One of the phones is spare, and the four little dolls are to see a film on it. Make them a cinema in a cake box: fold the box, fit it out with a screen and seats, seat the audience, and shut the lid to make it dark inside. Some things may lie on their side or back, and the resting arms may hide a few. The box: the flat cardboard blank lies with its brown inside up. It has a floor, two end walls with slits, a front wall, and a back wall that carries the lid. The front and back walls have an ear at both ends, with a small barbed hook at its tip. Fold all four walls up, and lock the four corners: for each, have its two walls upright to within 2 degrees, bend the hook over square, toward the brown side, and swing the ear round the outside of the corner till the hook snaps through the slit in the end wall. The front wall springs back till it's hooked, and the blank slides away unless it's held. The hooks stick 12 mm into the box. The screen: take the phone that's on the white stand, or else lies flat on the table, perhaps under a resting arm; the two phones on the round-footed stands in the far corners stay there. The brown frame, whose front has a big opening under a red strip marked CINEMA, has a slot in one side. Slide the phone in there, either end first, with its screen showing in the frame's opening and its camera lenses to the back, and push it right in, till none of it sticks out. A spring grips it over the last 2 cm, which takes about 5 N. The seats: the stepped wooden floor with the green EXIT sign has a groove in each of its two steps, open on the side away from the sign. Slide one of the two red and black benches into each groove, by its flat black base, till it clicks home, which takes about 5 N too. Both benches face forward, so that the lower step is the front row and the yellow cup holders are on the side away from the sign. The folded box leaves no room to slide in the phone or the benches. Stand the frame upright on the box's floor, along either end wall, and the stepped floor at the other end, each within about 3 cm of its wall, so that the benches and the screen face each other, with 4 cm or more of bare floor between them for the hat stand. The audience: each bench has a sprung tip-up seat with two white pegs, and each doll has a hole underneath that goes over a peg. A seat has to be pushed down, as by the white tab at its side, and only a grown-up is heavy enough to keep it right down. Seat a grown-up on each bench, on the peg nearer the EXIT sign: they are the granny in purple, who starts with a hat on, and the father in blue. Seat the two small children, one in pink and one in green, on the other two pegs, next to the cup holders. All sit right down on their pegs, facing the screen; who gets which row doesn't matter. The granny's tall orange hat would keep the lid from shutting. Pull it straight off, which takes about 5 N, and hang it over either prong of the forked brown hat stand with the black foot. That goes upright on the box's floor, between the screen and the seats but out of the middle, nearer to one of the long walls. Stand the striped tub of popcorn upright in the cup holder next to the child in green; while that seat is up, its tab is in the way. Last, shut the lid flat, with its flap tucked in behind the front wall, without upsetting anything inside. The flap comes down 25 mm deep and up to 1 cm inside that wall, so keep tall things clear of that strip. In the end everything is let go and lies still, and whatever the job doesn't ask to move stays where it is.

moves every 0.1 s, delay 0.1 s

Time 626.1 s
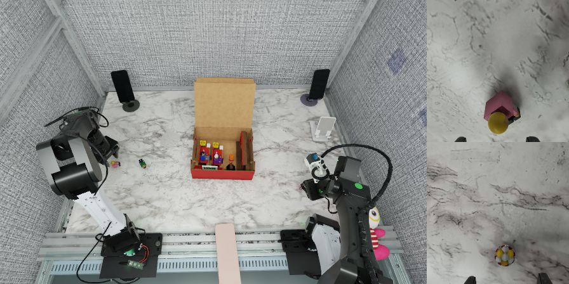C556 R583697338486586549596499528040 L397701364502600496564502577042

L497486504503576502500
L497486505504576502500
L497486505504577502500
L496486505504577502500
L496486505504577502500
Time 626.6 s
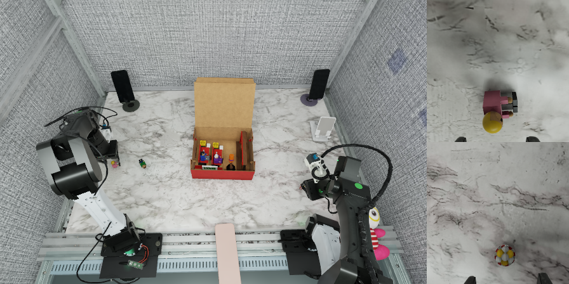C556 R583697338486586549596499528040 L396701363502600496600499507042

L496486505504577502500
L496486505504577502500
L496486505504577503500
L496486505504577503500
L496486505504577503500
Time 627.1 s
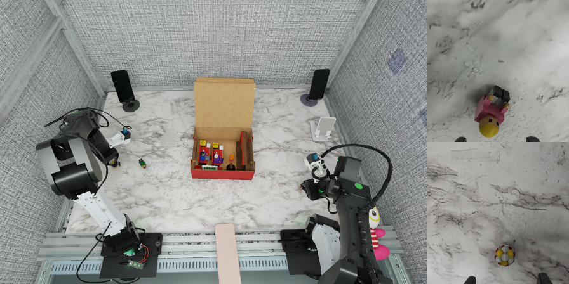C556 R583697338486586549596499528040 L395701363501600497561497421042

L496486505507554498500
L496486505508530493500
L496486505509511488500
L498486505509501486500
L502490505507500488500
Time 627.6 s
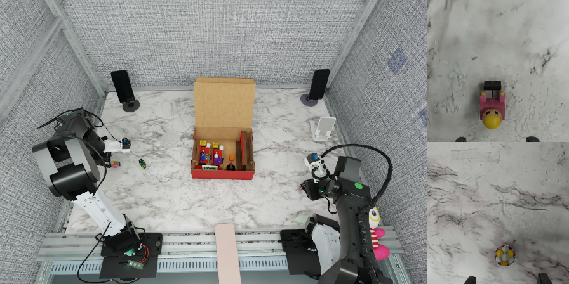C556 R583697338486586549596499528040 L393700363507600501526499404042

L506493505504501492500
L507494505503503495500
L505494505503502496500
L504493505503502497500
L503494505502502498500
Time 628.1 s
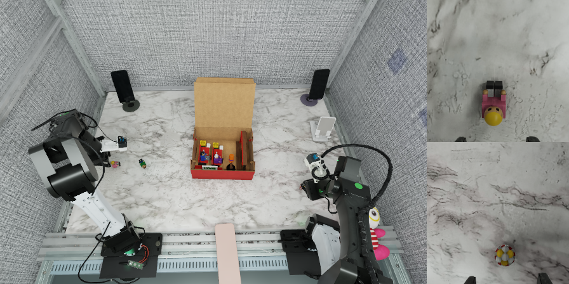C556 R583697338486586549596499528040 L393699363514599503527499404042

L502494504
L501497502
hold
hold
hold
